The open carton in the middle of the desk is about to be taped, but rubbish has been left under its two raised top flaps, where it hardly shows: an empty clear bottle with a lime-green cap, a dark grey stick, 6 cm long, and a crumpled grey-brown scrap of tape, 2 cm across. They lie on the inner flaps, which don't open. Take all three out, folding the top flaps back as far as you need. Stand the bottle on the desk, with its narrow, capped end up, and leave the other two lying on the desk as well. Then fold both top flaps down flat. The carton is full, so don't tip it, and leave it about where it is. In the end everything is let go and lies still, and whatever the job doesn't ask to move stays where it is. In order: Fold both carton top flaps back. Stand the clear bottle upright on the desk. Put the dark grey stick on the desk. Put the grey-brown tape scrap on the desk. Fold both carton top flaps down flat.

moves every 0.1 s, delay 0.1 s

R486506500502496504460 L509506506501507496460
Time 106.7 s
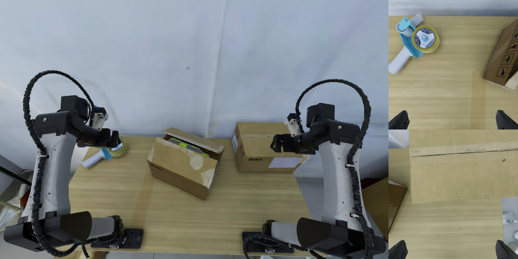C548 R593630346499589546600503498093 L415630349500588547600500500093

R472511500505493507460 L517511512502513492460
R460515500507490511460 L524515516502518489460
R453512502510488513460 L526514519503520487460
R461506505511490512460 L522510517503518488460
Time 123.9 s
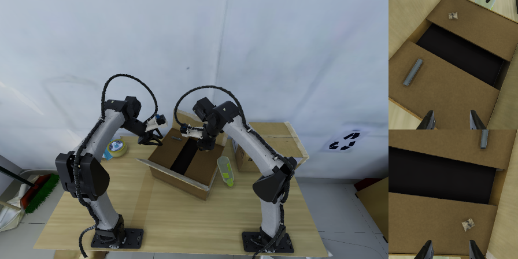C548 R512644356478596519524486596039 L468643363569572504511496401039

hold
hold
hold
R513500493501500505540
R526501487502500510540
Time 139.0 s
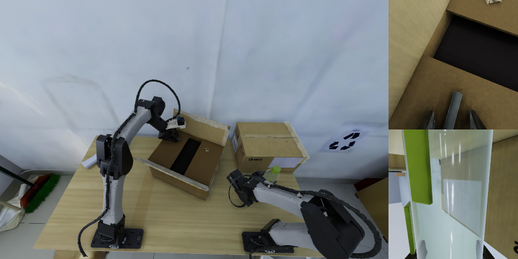C548 R595675335581522554445502583053 L483662382562578499498500400039

R500500501501500501540 L499509502
R500500501500500501540 L498508502
R500500500500500500528 L498508502
L498508502
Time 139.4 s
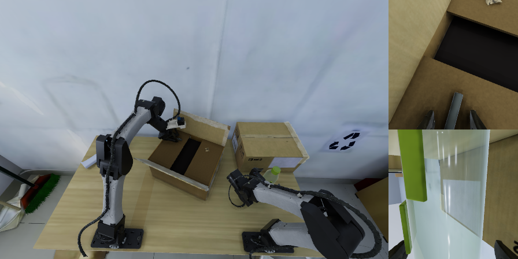C548 R595675336581522554445501583090 L483662382563578499498501400039

L498508502
L498508502
L498508502
L498508502499500502461
L498508501499500502461
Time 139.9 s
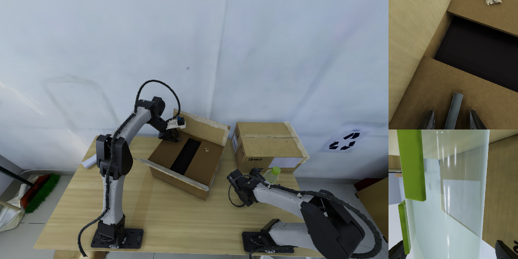C548 R595675336581522554445501583092 L483662383563578500498502400028

L498508499498500502483
L497509499498499503492
L497509499498499503492
L497509499498500503492
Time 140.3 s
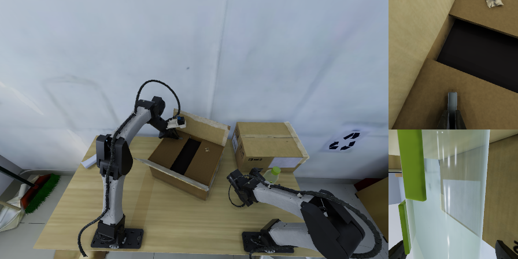C548 R595675336581522554445501583092 L484661383564577500498502400009

L497508499498500503492
L497508499498500503492
L497508500498499503492
L497508500498499503492
L497508499498500503492
L497508499498500503492
L497508500498500503492
L497508499498500503492
R491494495504501507500 L497495500498496503492
R482489489507503513500 L497483500498493503492
R475482486510504519500 L490473504498487503492
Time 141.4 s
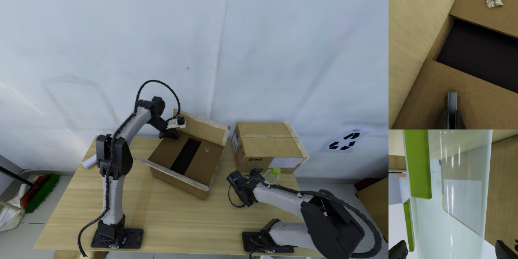C548 R595675335581523554445501583092 L484661383564577500498502400008

R477480481512507523500 L482463509499483501492
R486480478510509522500 L475471515501482498492
R491479480509510521500 L468480520503482496492
R495482484507509518500 L470485518504485495492
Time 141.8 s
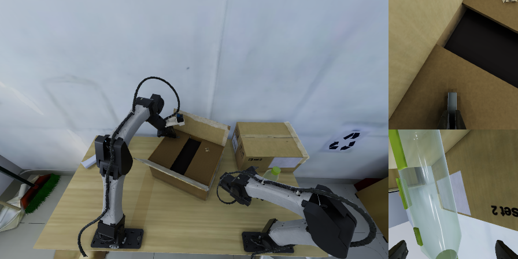C548 R585668332575533557447478582092 L479661384558581503512496401008

R495480489507508518460 L469489520507486496492
R495478492506507518460 L466497523508486498492
R494479495506506516478 L466500524508487499492
R494476497507505517500 L461510524507485501492
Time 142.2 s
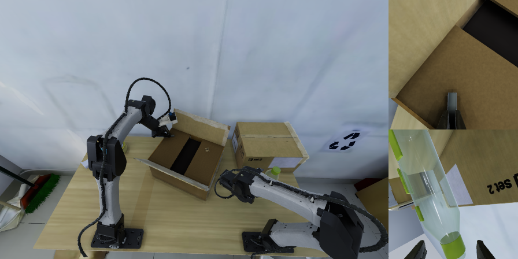C548 R583661330573541555458462583054 L472661387561578510523494403008

R495476499506505517500 L456520523506484503492
R496477500506505516500 L456524521505484505492
R496475501507505517500 L452536518503482508492
R496475501506505518500 L449548512500480510492
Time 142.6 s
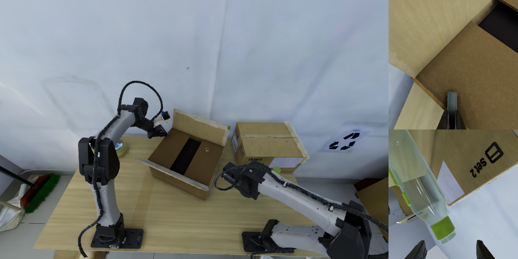C548 R581653331568547557468450580053 L466661389567572520531498405008

R496477501506504517500 L449554508498480512492
R495475501507504518500 L447565502494479514492
R496485500504503513500 L452563500490481516492
R495482501505503514500 L457564492489482514492
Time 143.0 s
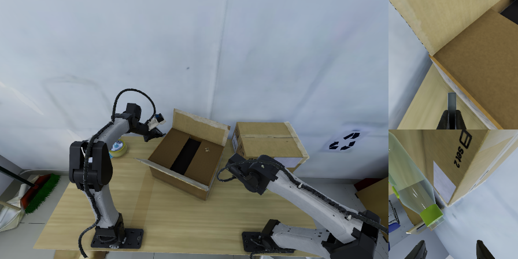C548 R580645332563552558479440577053 L457671388562573529543500410009

R495484501505503514500 L477521502502488505492
R494476503508504518500 L484504504511489500492
R493472504510504521500 L486500506514488498492
R494475503509504519500 L488491511515489497492
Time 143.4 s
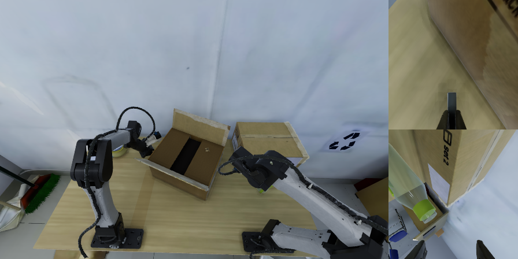C548 R580639333558556559488434574053 L448695379548585522555490417009

R491474504510504520500 L491488518516492496492
R489473506510504522500 L495488523516494496492
R485471509512505525500 L497491522515496496492
R482472511513505527500 L498494521514498496492
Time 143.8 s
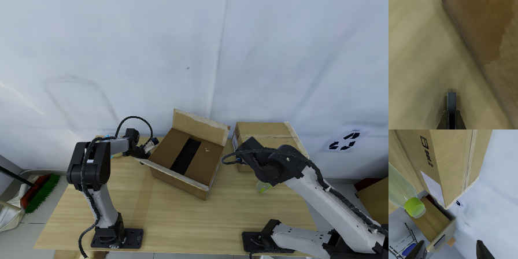C548 R578630334551560562503427568053 L445701377546584528561493421009

R477476514511505527500 L498493518511498497492
R473477516510506528500 L497493514508498498492
R466478521507506529500 L497492511505498498492
R461481522503506529500 L497492510504498498492
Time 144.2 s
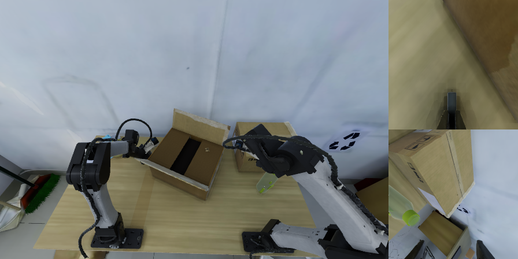C548 R573621338540564566523423560053 L446701379547581535561498421008

R466487518501505524500 L497492509504498498492
R464493517500504524500 L497492509504498499492
R462497517499504524500 L497493508504499499492
R464496516500504523500 L499493506503500498492
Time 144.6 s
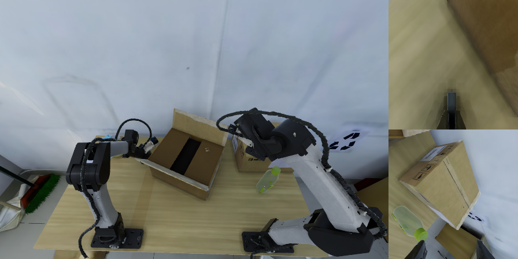C548 R563617344531571564540430559053 L445701380546581536562499422008

R460497519501504523500 L501493505503500498492
R458498520500504524500 L503493504502501498492
R458496520501504523500 L504493503502501498492
R455496522501503525500 L504494503
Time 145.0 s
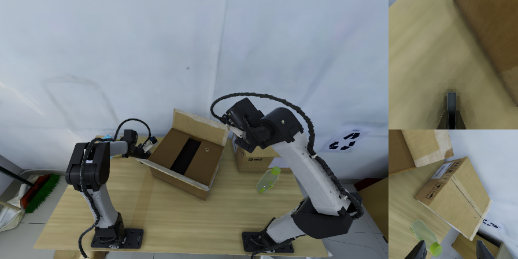C548 R555617348523576561553437558053 L444701381546581537563500423008

R453497521500503525500 L504494503
R455496519500503524500 L504494502
R453501520498503524500 L503494502
R452508520496503525500 L502495503
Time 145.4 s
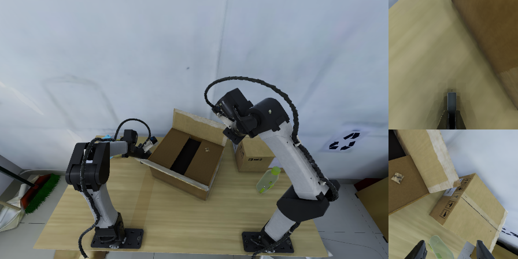C548 R542617356510580560567450555053 L444701381547580537563499422008

R457508517496503522500 L501495503
R460516516495505521500 L501496503
R462520516494507520500 L500497501
R463523516494508519500
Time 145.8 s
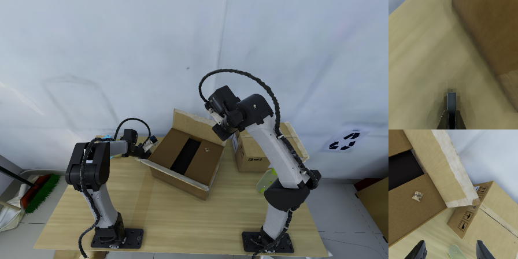C548 R533622360501585553576464555053 L444700381547580538563500422008

R466531517493509517500
R470537515493509516500
R473541513493509516500
R476526512497507515500
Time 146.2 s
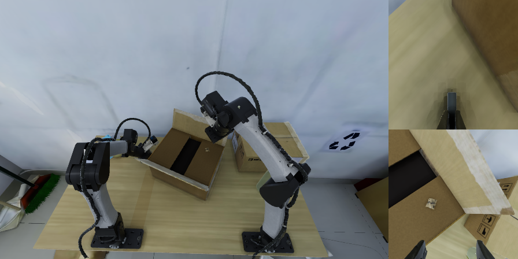C548 R527631362499589545582475551053 L444700381547580538563500422008

R477520513500507516500
R478517514501507516500
R481522512499507515500
R481517512500507515500
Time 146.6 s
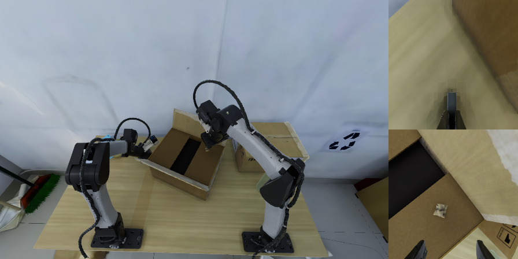C548 R523646362498593536587484546053 L444700381547579538563500422008

R483506512502505514500
R484503510503504513500
R486502509503503512500
R487504507502503511500
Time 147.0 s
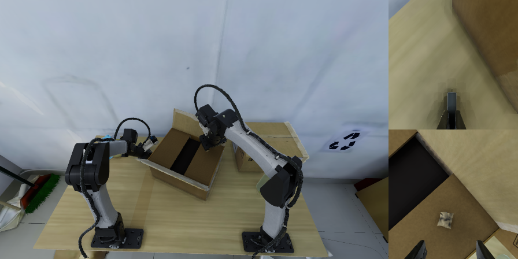C548 R522653363495594533590490542053 L444699381547579538563500422008

R488500507503503511500
R488496508503503511500
R488495507503502510500
R489495507503502510500
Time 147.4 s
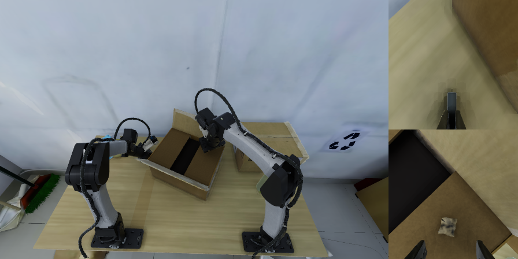C548 R521658363494595531592493540053 L444699381547579538563500422008

R489498507503502510500
R490497506503502509500
R490492507504501509500
R490488507504501509500
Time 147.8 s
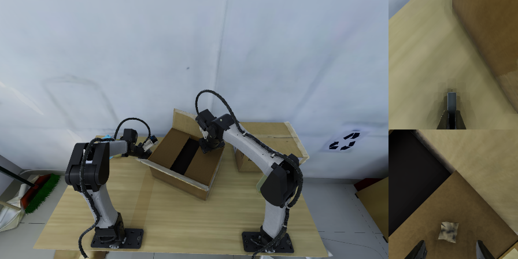C548 R521660364494595529592495538053 L444699381547579538563500422008

R490488506504500508500
R491488506504500508500
R490488506504500508500
R492489505504500507500
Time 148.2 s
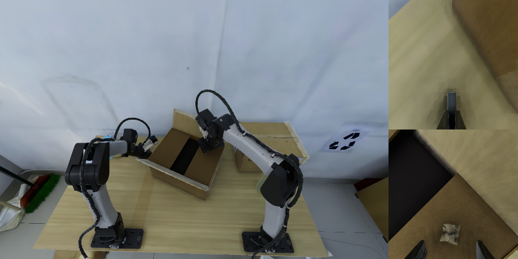C548 R520660364491595530593497538053 L444699381547579538563500422008

R494491503503500505500
R497494502502500503500
R499499501
hold
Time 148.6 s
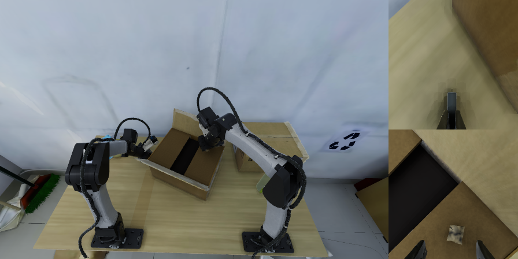C548 R518657365486593533593501538053 L444699381547579538563500422008

hold
R501502500
R501502499
R501502499
R501502500
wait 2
R501508501 L500502500
R501513501 L500503500
R502515502 L500504500
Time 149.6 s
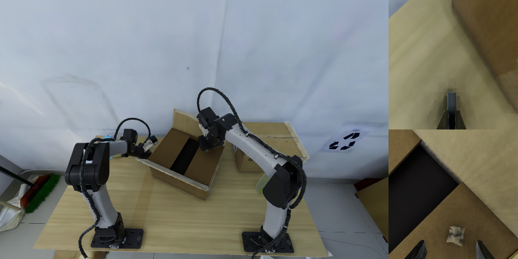C548 R518658365486594532593501537053 L444700381547579538563500422008

R501510503 L500504501
R499505505 L500503502
R498504504 L500503502
R498505503 L500504502
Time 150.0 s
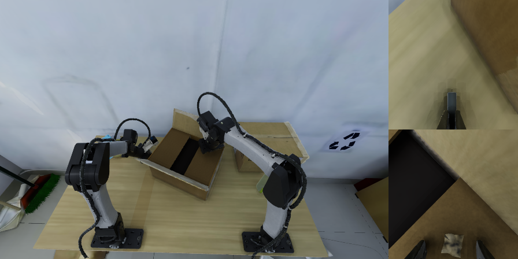C548 R519663365487594531593500537053 L444700381547579538563500422008

R499508502 L500504502
R499509502 L500505502
R499508502 L500505501500500500520
R499508502 L500505500500500500520
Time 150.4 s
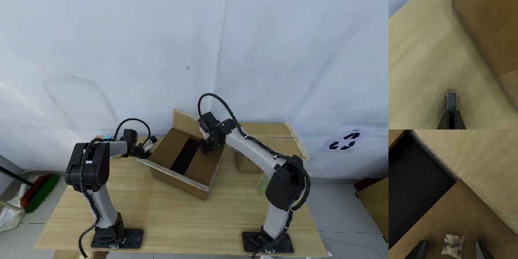C548 R519663365486593534593501537053 L444700381547579539563501422010

R499509502 L500505499499500500516
R499508502 L500505499
R499508502 L500504500
R499508501 L500504500
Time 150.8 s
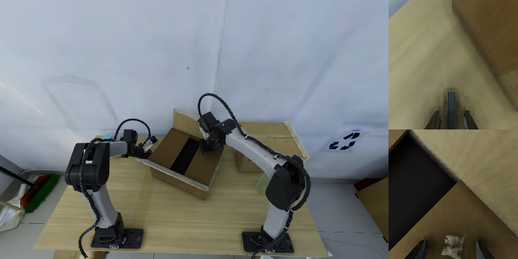C548 R519663365485593534593501537053 L444700381547579539563501422027

R499508501 L500504500
R499508501
R499508501498499499460
R499508501498500499460
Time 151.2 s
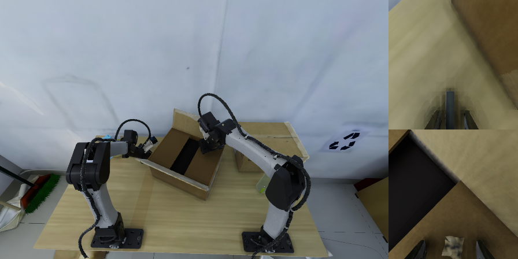C548 R519663366485593534593501537044 L444701381547579538563500422027

R500508499498499498465
R500508498498499498481
R500508498497499498482
R500508498497500498482
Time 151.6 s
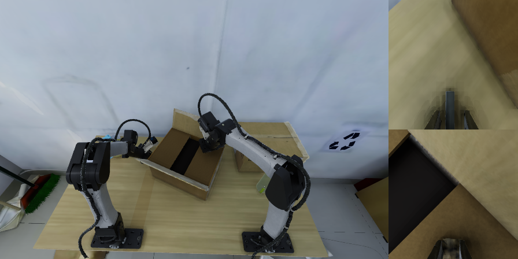C548 R519663366485592535593501537019 L444701381547579538563500422027

R500508498
R500508498
R500508498
R500508498
R500508498
R500508498
R500508498
R500508498
R500508498
R502495496498500499490 L499484499500499498500
R505482493500500499490 L498469496499497496500
R514478485 L494459487498496494500
R523475476502500500490 L489452478498495492500
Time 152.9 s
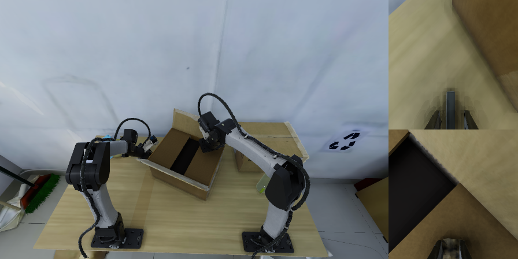C548 R519663366486593534593501537019 L444699381548579538563499423027

R530472471504500501490 L487453472497494492500
R534474467505500502490 L486462464496495491473
R532479470507500503490 L487471457494496491473
R529486472507499503490 L487477452492496491490
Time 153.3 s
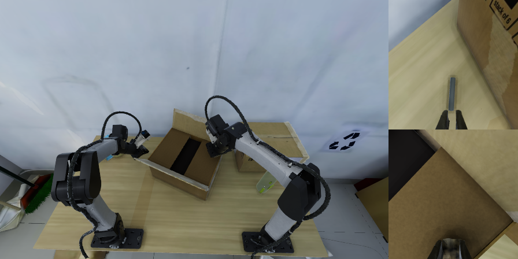C548 R528661357487593534593500537019 L439684376550575543568497427005

R524497478508499504490 L487477452493497491500
R518504484509499505490 L488476453494498491500
R515510487509499505490 L489476452494498491500
R514516489508499504490 L492476451494499491500
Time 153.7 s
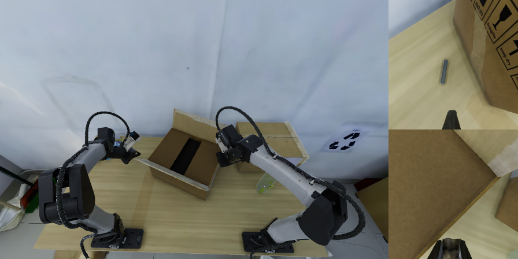C548 R538665349487592536593499537019 L432676366552573545573490432000

R510516493509499505490 L494476450494499490500
R508513497511499506490 L496476450494499490500
R507512498512499506490 L503475450494498489500
R506513499512500506490 L511472450494498488500
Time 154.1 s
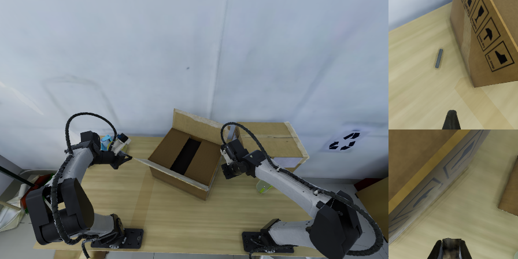C548 R545678342487593536593499537019 L427668355554571546575484436000

R506513499512500506490 L516470452495498488500
R505513501512499506490 L525471455495498488500
R505513502512499506490 L532473459495497488500
R504513503512499506490 L537474462494496487500
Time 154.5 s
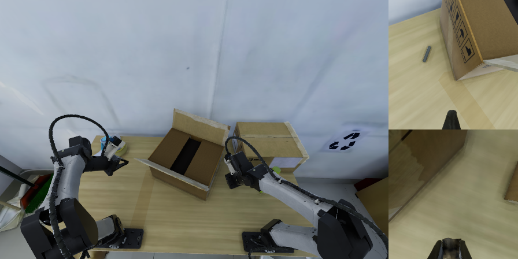C548 R550689338486591538593499536019 L429659344557567547577478439000

R500508506512499506490 L541479466493496487500
R497502510511499506490 L540485471492495487500
R494495513511499505490 L536490476491495488500
R494493514510499505490 L528493482492494490500
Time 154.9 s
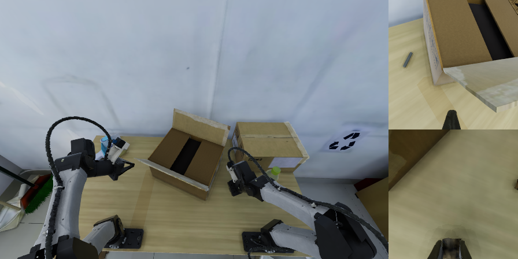C548 R553698335485590541593499537019 L441651336561563548575472441000

R494492512508500504490 L518496489494494493500
R495494510507500504490 L514498492495494495500
R495496509506500503490 L510500494495495496500
R496497508505500503490 L509501494496495497500
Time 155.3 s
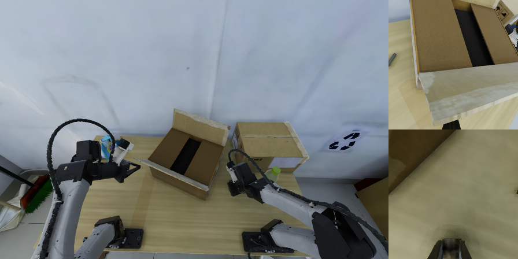C548 R552699336483588544593499537019 L448648332564560547575465444000

R496496508505500503490 L507501495497495498500
R495494509505500503490 L507502495498496499500
R496495508505500503490 L506501496498496499500
R496495508505500503490 L506502496498496499500
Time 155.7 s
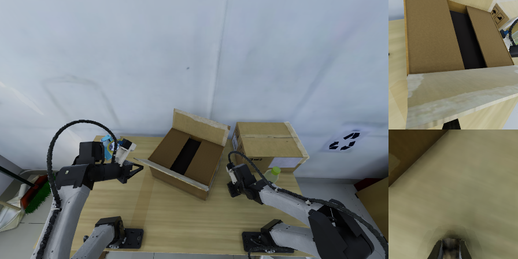C548 R552702336483588544593499537019 L451647331565559547575461446000

R496495507505500503490 L504503497498497500500
R496492508505500503490 L501503498499497500500
R496492507504500502490 L499504499
R496492506503500502490 L498504499
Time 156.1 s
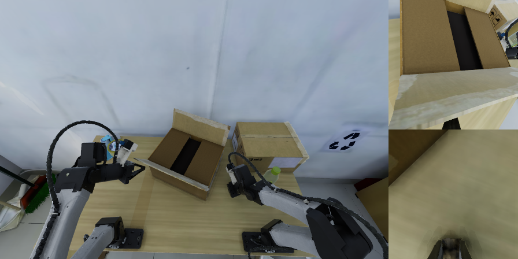C548 R552702336482587545593500537019 L453646330565559547575460447000

R497492506503500502490 L499504499
R497492506503500502490 L499505499
R497492505503500502490 L499503499
R497492505503500502490
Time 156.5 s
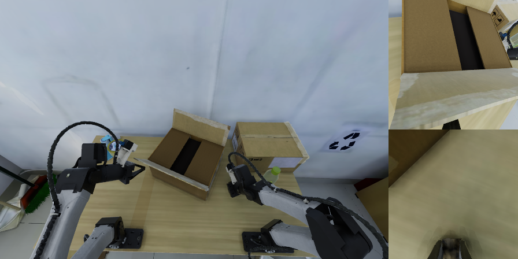C548 R552702337482587545593500537019 L453647330564560548576459449000

R497492505503500501490
R497492505503500501490
R497493505503500501490
R498494505
